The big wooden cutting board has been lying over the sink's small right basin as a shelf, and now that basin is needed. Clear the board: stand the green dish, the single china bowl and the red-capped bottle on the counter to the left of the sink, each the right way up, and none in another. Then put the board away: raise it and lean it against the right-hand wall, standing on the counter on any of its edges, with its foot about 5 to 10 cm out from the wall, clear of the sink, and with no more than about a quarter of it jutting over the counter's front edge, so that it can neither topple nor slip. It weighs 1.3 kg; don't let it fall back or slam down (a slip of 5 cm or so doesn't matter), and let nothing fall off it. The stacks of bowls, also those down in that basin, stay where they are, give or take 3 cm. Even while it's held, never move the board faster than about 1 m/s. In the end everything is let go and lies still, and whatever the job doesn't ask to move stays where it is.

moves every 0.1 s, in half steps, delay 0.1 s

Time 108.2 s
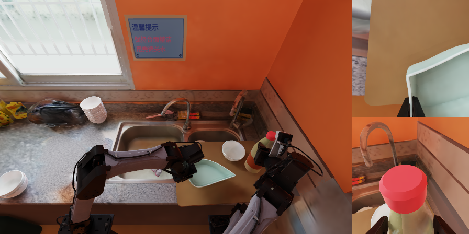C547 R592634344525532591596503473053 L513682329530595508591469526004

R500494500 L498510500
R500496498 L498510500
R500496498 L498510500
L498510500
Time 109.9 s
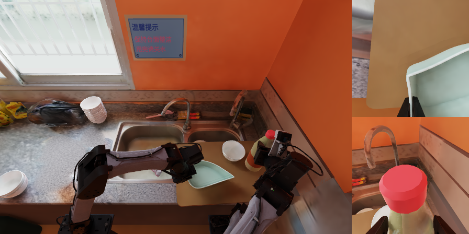C547 R588633346521531593598500478053 L508689327525597506593474527004

R432514539500492504490 L425458517506490490497
R450522538498500506490 L429442525507488486497
R462528538496506506490 L429448525507488486497
R466532542496508506490 L429458521507490488497
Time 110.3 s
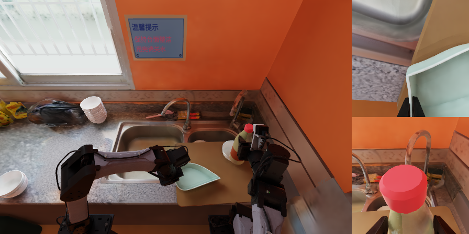C547 R570631352502528596600500498053 L494688328524597507591475533004

R466534546496508504490 L425464517508490490497
R464538550494506504490 L425464517508490490497
R460538550496504504490 L427464519507490488497
R456534548498502504490 L427466519507490488497
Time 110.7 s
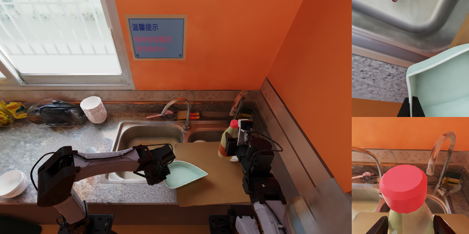C547 R558633359493531595600500507053 L480687329523597509589475538004

R452528546500500504490 L425468517506490490497
R448522544502498504490 L425470515506490490497
R444522541502496504490 L425472513506490490497
R438520535502494504490 L424474509504490490497
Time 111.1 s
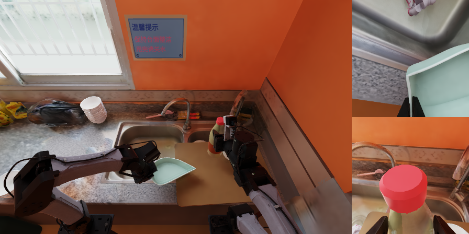C547 R546636364483533593598501518053 L466686331523596512586473545004

R435516529502494504490 L424476507504492492497
R431514525502492504490 L422478506504492492497
R431508523504492504490 L420480502502492494497
R431502523504492504490 L416482498500492494497
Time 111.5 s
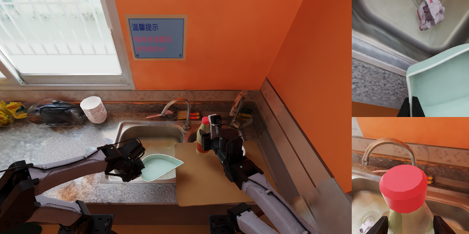C547 R531639367471534589595501531053 L453685333524596517581471550004

R429496523506492506490 L416484496498492496497
R429488523506492508490 L416486492498494496497
R427480523508492508490 L417488490498494496497
R425478523508490508490 L417488490498496494497
